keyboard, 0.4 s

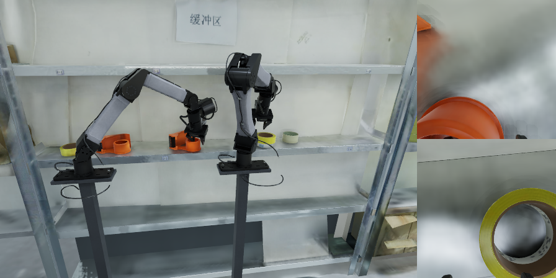R 253 326 1116, -1 91 43, 100 1 1, 51. L -48 395 1082, 9 91 41, 96 3 -29, 45. Camera 435, 0 33 94, 100 0 0

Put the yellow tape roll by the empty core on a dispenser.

L> a2 r35 s10 l1 z6
